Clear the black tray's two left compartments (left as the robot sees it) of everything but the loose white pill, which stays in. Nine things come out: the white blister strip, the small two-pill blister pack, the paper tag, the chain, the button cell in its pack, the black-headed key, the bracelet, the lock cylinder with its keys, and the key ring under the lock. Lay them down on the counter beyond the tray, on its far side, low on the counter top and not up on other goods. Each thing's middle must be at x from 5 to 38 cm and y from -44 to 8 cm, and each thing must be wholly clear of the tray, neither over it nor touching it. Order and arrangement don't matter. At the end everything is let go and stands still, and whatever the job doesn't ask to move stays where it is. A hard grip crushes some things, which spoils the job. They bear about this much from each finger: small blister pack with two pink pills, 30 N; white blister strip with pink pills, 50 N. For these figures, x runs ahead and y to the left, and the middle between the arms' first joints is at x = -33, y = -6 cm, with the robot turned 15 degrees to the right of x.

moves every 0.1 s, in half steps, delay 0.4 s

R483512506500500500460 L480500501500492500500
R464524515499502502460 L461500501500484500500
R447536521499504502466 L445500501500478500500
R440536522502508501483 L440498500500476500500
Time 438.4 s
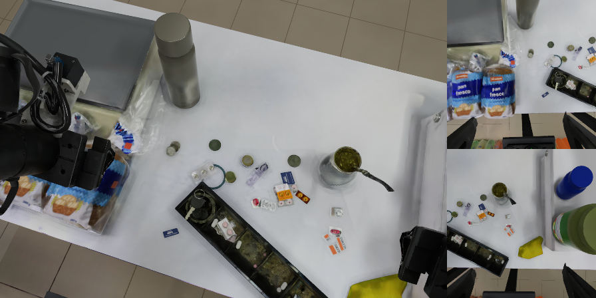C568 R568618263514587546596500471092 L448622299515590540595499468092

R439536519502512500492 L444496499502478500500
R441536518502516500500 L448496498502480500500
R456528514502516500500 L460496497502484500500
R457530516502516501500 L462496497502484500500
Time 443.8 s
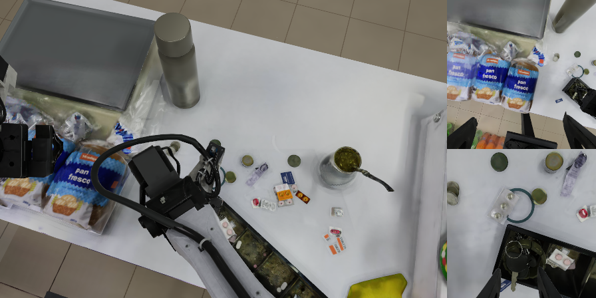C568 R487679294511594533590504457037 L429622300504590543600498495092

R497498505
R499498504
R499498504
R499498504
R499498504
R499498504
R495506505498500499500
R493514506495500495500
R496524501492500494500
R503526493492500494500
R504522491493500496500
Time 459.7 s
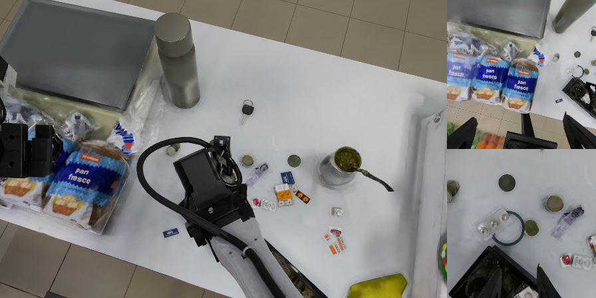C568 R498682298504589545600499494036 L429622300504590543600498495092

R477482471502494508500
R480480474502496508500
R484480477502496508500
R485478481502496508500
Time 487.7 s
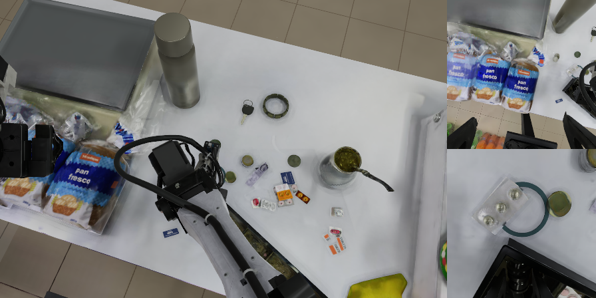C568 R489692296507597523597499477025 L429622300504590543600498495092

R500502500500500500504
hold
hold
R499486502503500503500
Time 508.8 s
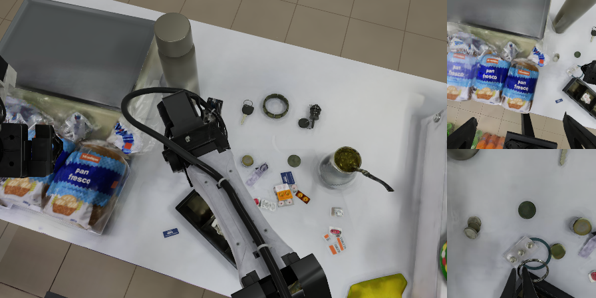C568 R490681318502595532597505477005 L429622300504590543600498495092

R538502592520502487500
R532496568516500488500
R526500551512500491500
R520502541511500493500
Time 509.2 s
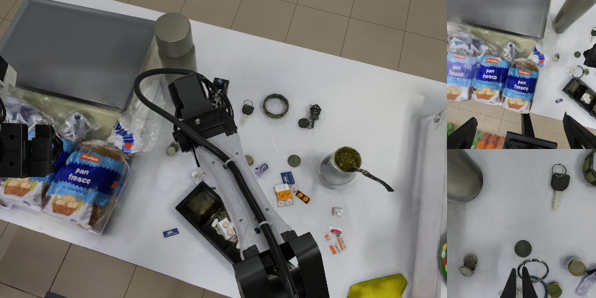C568 R495684334507591541597503478005 L429622300504590543600498495092

R519506537511502493500
R520508532507502494500
R519502530507502494500
R519496530507502494500
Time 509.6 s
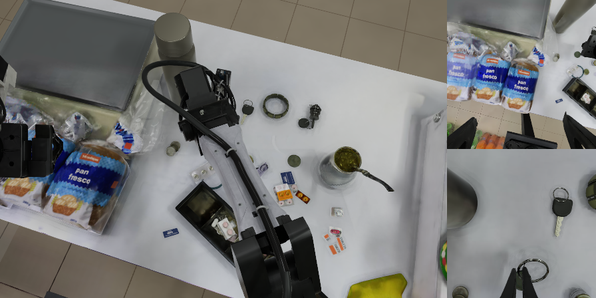C568 R496688339508590543598502479005 L429622300504590543600498495092

R519492530509502494500
R521492528509502494500
R521494528507502494500
R521492528507502494500
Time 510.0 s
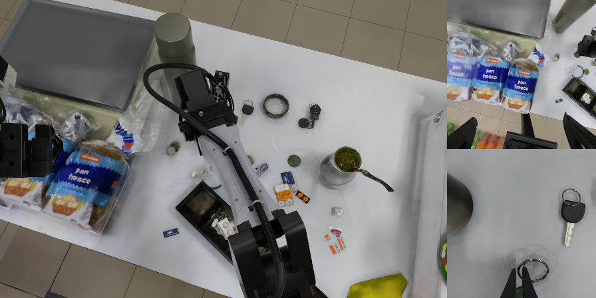C568 R495693340509590543598501479005 L429622300504590543600498495092

R522490524507504494500
R523490517505504495500
R524490517505504495500
R523490517505504495500
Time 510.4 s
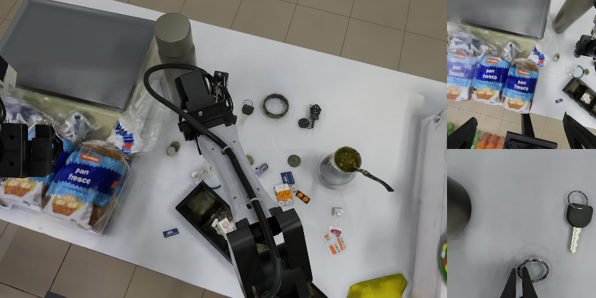C568 R495694342509589544598501479005 L429622300504590543600498495092

R523490517505502495500
R523490517505504495500
R524490515505504495500
R524490515505502495500
R524490515505502495500
R524490515505502495500
R524492515505504495500
R524492513505504495500
R521492511503502495500
R516492508
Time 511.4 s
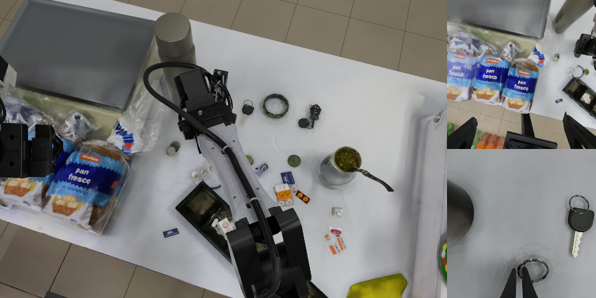C568 R495694343509589545598501479005 L429622300504590543600498495092

R514492509
R514492509
R514492509
R514492509
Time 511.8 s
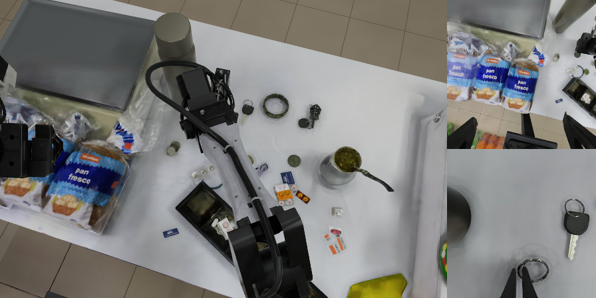C568 R496694343509589545598500479005 L429622300504590543600498495092

R514492509
R512490509
R510490508
R508490508
R508490506
R510490506
R510490506
R510490506503502497527
R510490506503502497527
R510492506501502498514
R510492506
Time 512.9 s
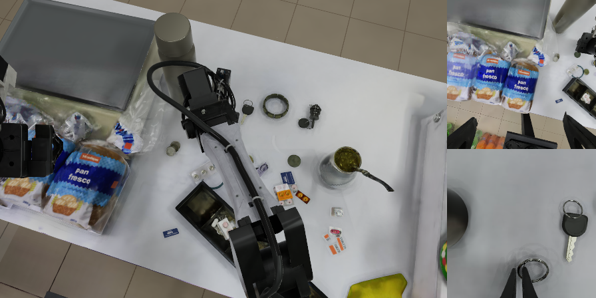C568 R497694344510589545598500479011 L429622300504590543600498495092

R508490506
R508490506
R508490506
R508490506
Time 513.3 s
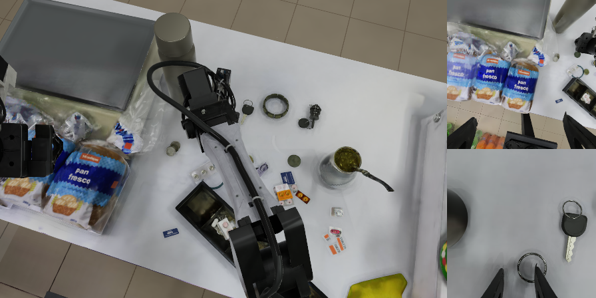C568 R497694344510589545598500478031 L429622300504590543600498495092

R508476508506502499500
R507462511508502500500
R506440509510502500500
R506420509513502501500
R510404491506498501500
R512386473502494500500
R509386459502482500500
R506404445500472500500
R502436428494462501500
R498460420490454502500
R496468415488450501500
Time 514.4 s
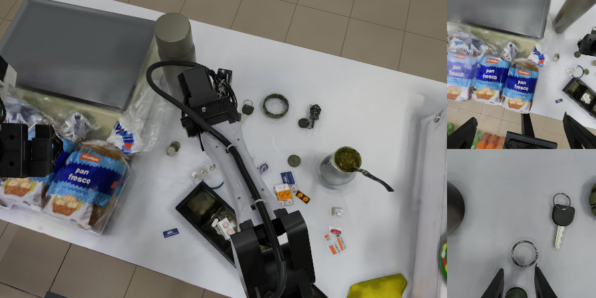C568 R498688339511590542598497481031 L429622300504590543600498495092

R494466415488448503500
R493462417490448502500
R493464417492448502500
R492466415492448502500
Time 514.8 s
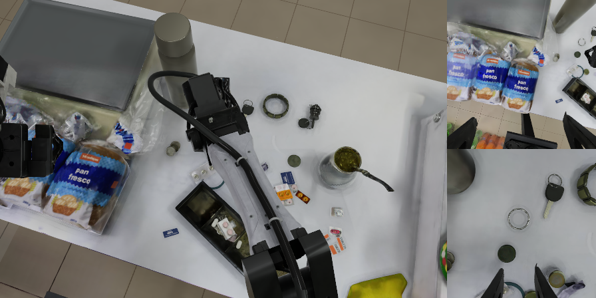C568 R500685326505593535600494500031 L429622300504590543600498495092

R491468416492448500500
R488470414492446500500
R487474411491446498500
R487474435494460501500
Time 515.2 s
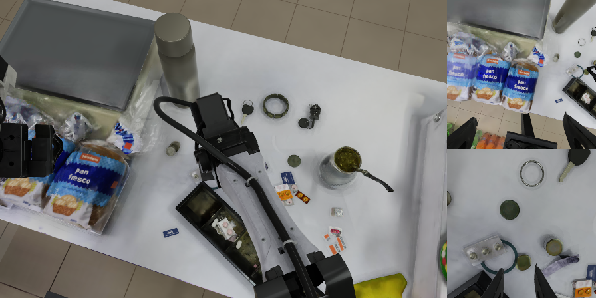C568 R501684310499597526596493527031 L429622300504590543600498495092

R482476441496462501500
R482478441496464501500
R483478438494466499500
R485476452497472503500
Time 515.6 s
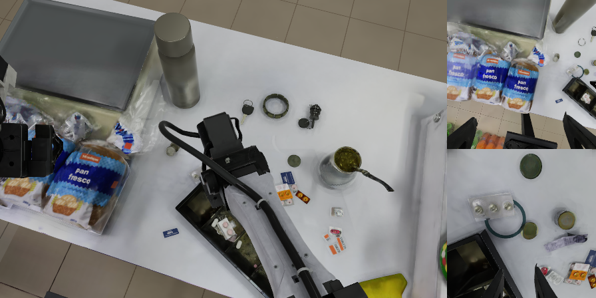C568 R502684299497598520589493545031 L429622300504590543600498495092

R485480460497476503500
R485486462497478503500
R483486463497480503500
R484486465497482503500
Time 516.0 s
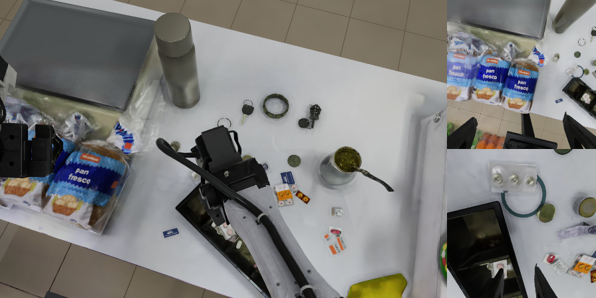C568 R502684292497599515581493558031 L429622300504590543600498495092

R484484469497484503500
R484484469497484505500
R484484469497484505500
R485484473497486505500
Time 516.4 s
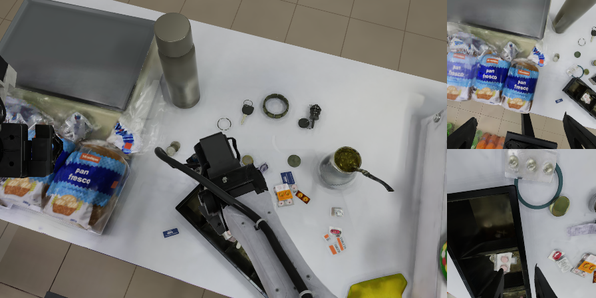C568 R502685288498599511577494564031 L429622300504590543600498495092

R485480479499490504500
R486478483501492506500
R486478485501494506500
R486478483501494506500
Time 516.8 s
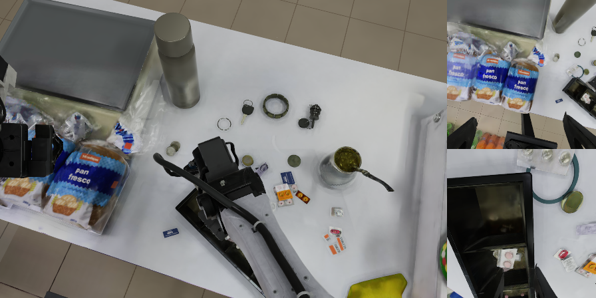C568 R502686286499600509574495567031 L429622300504590543600498495092

R486478485501494506500
R486478485501494506500
R488478484501494506500
R486478485501494506500
R486478485501496506500
R486478485501496506500
R486478485501496506500
R488478484501496506500
R488478484501496506500
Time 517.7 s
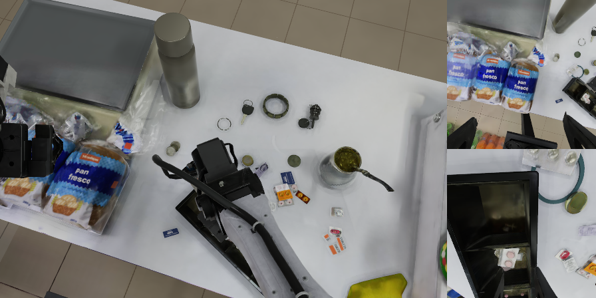C568 R502686286499600509573495569031 L429622300504590543600498495092

R487482489501496506500
R491488488
R491488488
R491488490
R491488490
R489488490
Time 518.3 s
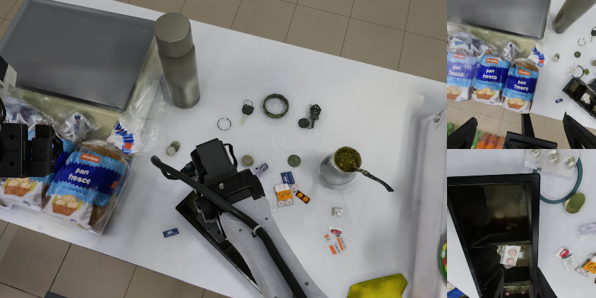C568 R501685285498600510572495569031 L429622300504590543600498495092

R491488490
R491488490
R491488490
R491488490
R491488490
R492488492
R495492495
R498498499
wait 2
R501514494496500499500
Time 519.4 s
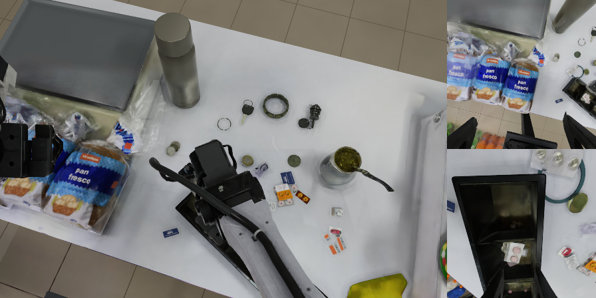C568 R500683285496599510572496570031 L429622300504590543600498495092

R500528490491500496500
R503542487486500495500
R503554487484500493500
R505558486484500493500
R505554485484500493500
R505548486486500493500
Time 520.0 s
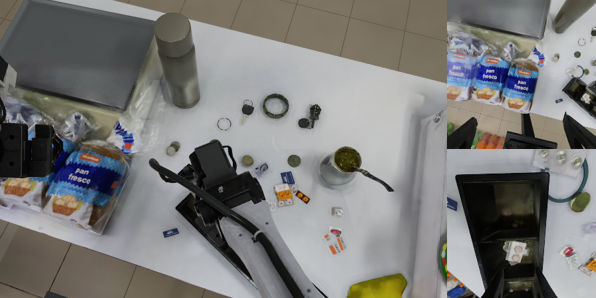C568 R500684284496600509571497570031 L429622300504590543600498495092

R504544489488500494500
R506544488488500494500
R506542488488500494500
R504542491488500494500
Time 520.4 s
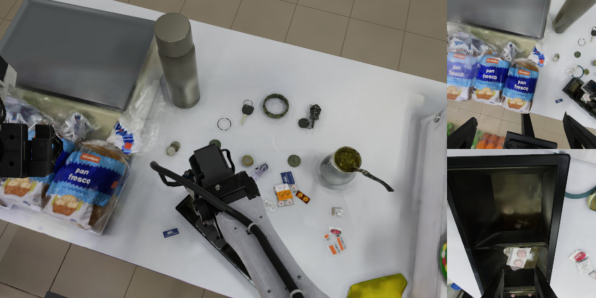C568 R501690282499600502571499570031 L429622300504590543600498495092

R504542491488500494500
R504536493491500496500
R503528493493500496500
R503524495493500497500
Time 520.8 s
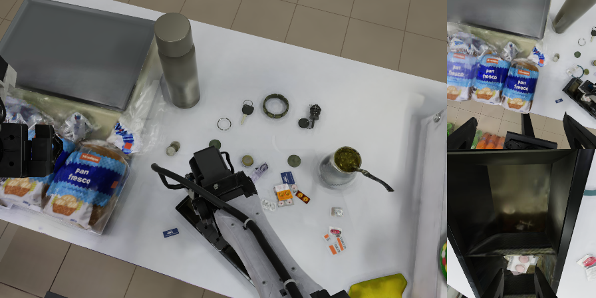C568 R501692281500600499571500570031 L429622300504590543600498495092

R503524495493500497500
R503524495495500497500
R503524495495500497500
R503524495493500497500
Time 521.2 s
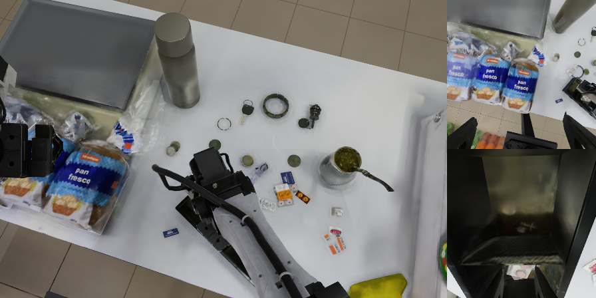C568 R501694280501600498571501570031 L429622300504590543600498495092

R501522498495500497500
R501522498
R501522498
R501522498
R501522498
R501522498
R502518500
R500514500
R500514500
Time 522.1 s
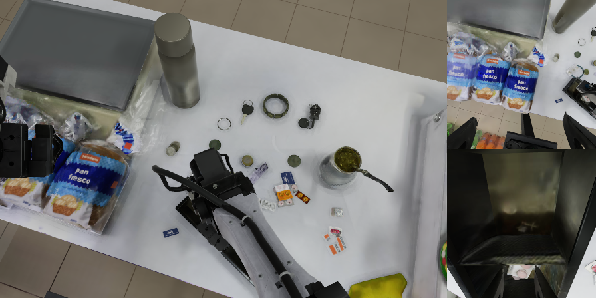C568 R502694280501600497571501570031 L429622300504590543600498495092

R502514500498500499495
R500514500498500499495
R500514498496500499492
R500514498496500499493
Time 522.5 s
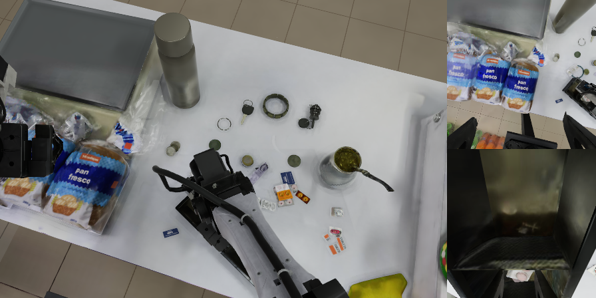C568 R502695280501600497571502570031 L429622300504590543600498495092

R500514498496500499495
R500514498
R500514498
R500514498
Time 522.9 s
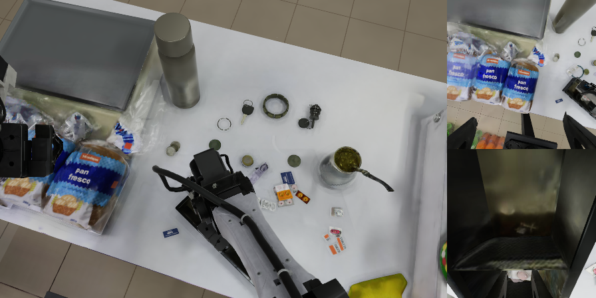C568 R502695280502600497571501570023 L429622300504590543600498495092

R500514498496500499507
R500514498
R500514498
R500514498
R500514498
R500514498
R500514498
R500514498
R499492502502500501500
R497472507510500506500
R491452512514500509500
R484430518521500510500
R481416523526500512500
R481414523526502512500
R489424521523502511500
R492434518519502510500
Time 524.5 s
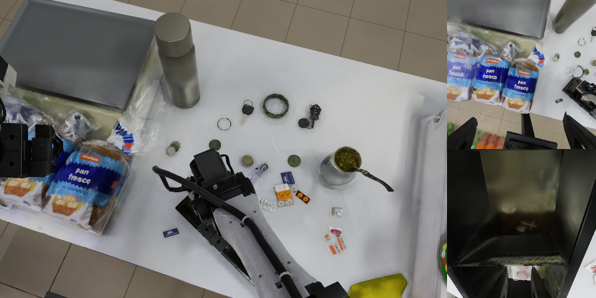C568 R501692280500600500571500571023 L429622300504590543600498495092

R498438519514506507500
R505438523512510507500
R517444537512520507500
R524448548512526507500
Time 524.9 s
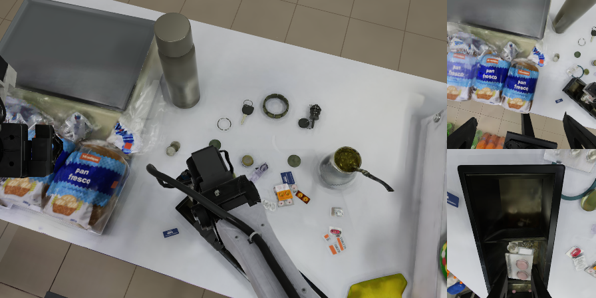C568 R500684282496600509570496571023 L429622300504590543600498495092

R538454559512536507500
R548464565510540508500
R555476567508546506500
R561488568505550505500
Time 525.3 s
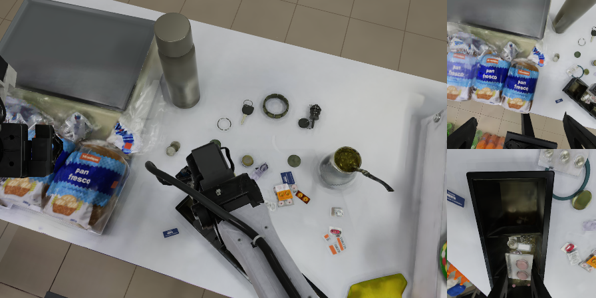C568 R501681284496599510573496569023 L429622300504590543600498495092

R564492569503552505500
R566492573505554505500
R569490576505556505500
R571488574505556503500
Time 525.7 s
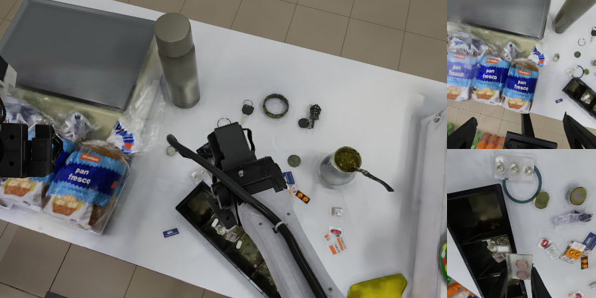C568 R508678293496599514584496553023 L429622300504590543600498495092

R573490573507556503500
R575490575507556503500
R577490572507558503500
R579490574506558501500
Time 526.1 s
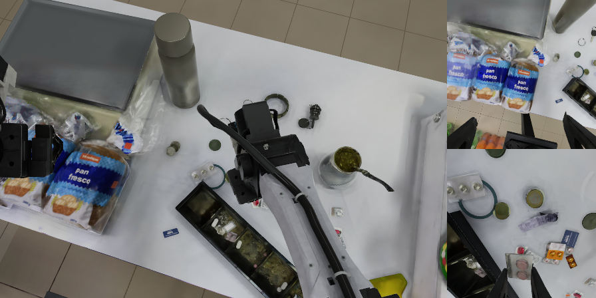C568 R517679303497599514595498531023 L429622300504590543600498495092

R579494574506558501500
R579496576508558498500
R562494553508544498500
R560504554507540496500
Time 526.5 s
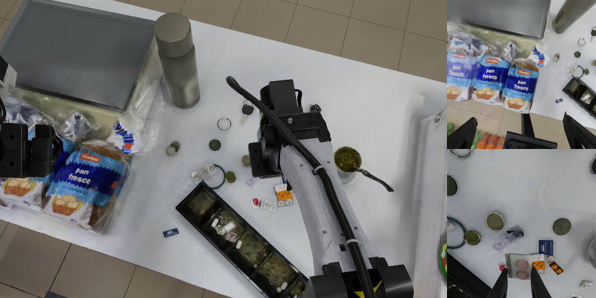C568 R526680313499599515600500507023 L429622300504590543600498495092

R557510559507536496500
R560518562507536496500
R551528543505530497500
R540526530503522495500
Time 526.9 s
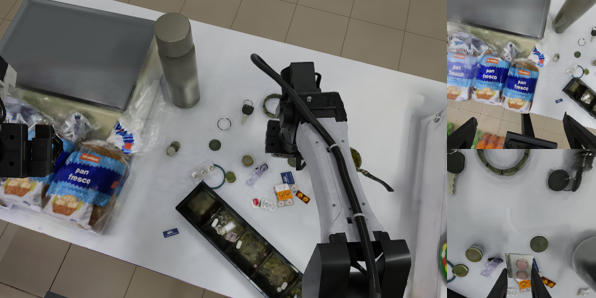C568 R533682322501599516599501486023 L429622300504590543600498495092

R531520526505514495500
R529514528507512494500
R529510526507510494500
R528506524507510494500
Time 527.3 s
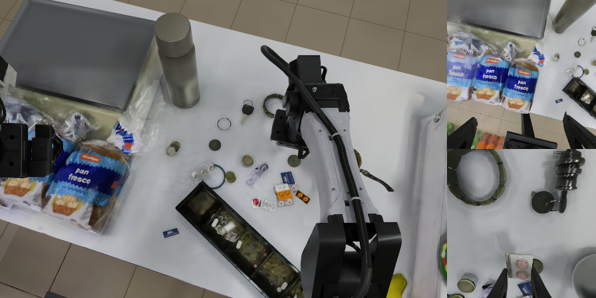C568 R537689328502599515597501475023 L429622300504590543600498495092

R528504524507510494500
R528502524507510494500
R528502524507510494500
R528502522507510494500
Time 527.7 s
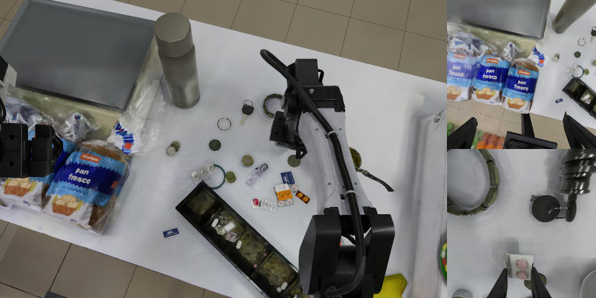C568 R537693329503599515597501475023 L429622300504590543600498495092

R527496520507510494500
R527492520507510494500
R529490518507510494500
R528488516507510494500
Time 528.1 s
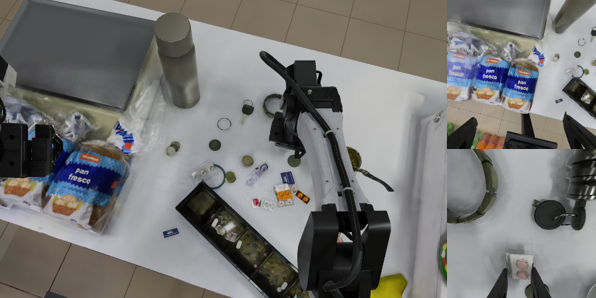C568 R537696330503599515597501475023 L429622300504590543600498495092

R528490516507510494500
R528490516507510494500
R528490516507510494500
R528490514507510494500
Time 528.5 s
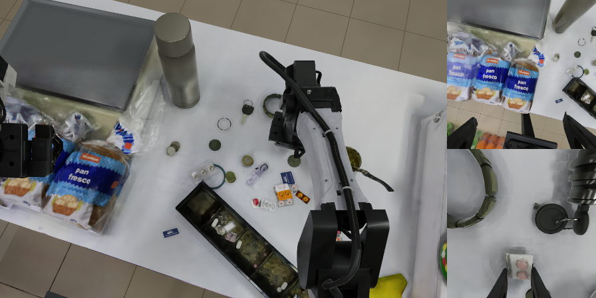C568 R537696331503599515597501474023 L429622300504590543600498495092

R528490514507510494500
R525490511505508497500
R522492507503506497500
R520492508503506497500
R518492508503506497500
R518490508503506497500
R518492508503506497500
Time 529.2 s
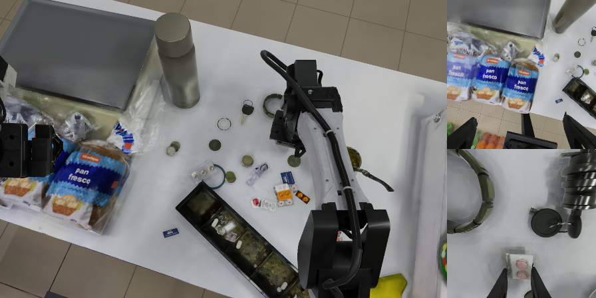C568 R538696332504599516596501473023 L429622300504590543600498495092

R518490508503506497500
R518490508503506497500
R518490508503506497500
R518490508503506497500
R518490508503506497500
R518494506503506497500
R511498504
R504498501
R500500502
hold
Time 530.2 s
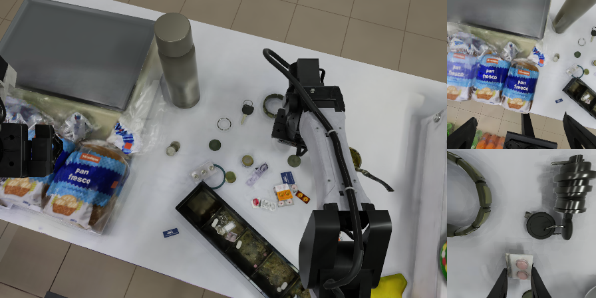C568 R540695333505598518596500471023 L429622300504590543600498495092

R500498502500500500514
R500498502500500500512
R500500502500500500505
hold
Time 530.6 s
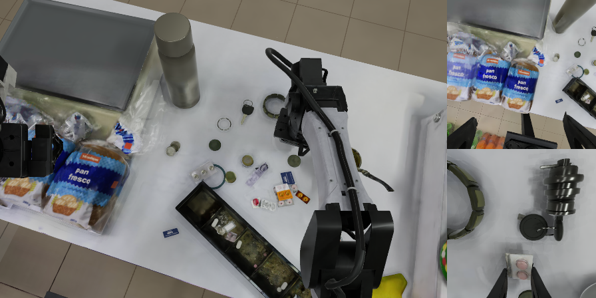C568 R541695333505598518595500470023 L429622300504590543600498495092

R500504498
R500504498
R500502498
hold
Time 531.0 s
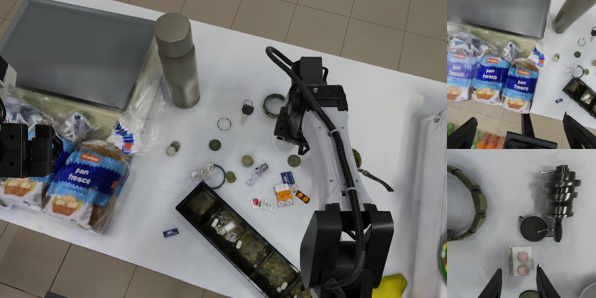C568 R541694333505598518595500470035 L429622300504590543600498495092

R500488500502500500500
R500476502506500499500
R500456502508500498500
R500434502510500500500
R496414484504496499500
R493394471500494500500
R482396459504482499500
R470410450506472499500
R471436453504474499500
R463460447500468498500
R450480434496460499500
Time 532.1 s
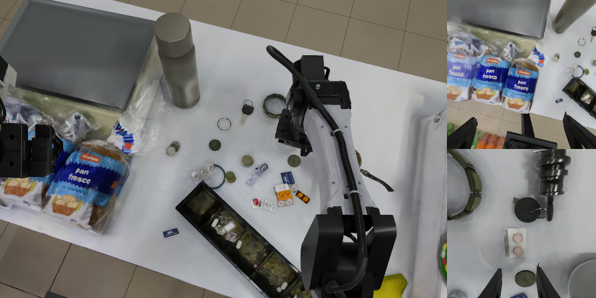C568 R541686327506599514596498472035 L429622300504590543600498495092

R448480436494462499500
R446472437496458499500
R447472432498456500500
R453476439498460500500
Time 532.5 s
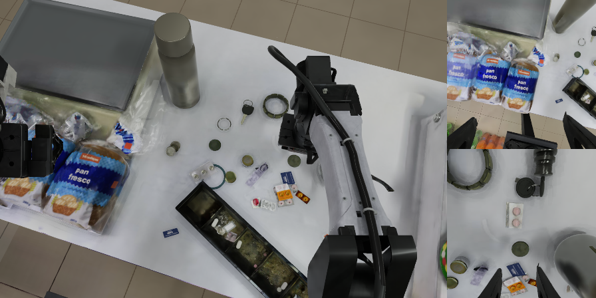C568 R539683319505599512598497481035 L429622300504590543600498495092

R450476436499458502500
R448480428499456502500
R452482435497460503500
R448480434496458501500
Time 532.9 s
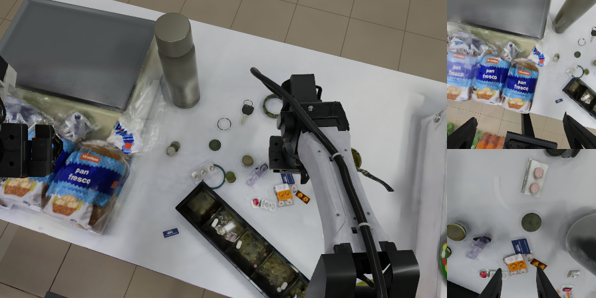C568 R533682309505600507600495499035 L429622300504590543600498495092

R446484428496456501500
R452486435497462503500
R449484438499458502500
R445486433496456501500
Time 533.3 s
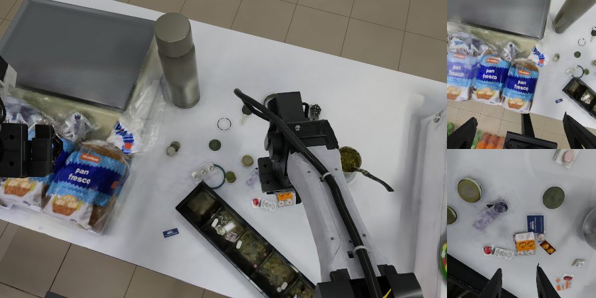C568 R527681298505600504598494518035 L429622300504590543600498495092

R451488442496462501500
R442488444496460501500
R441492442494460501500
R446492447494464501500
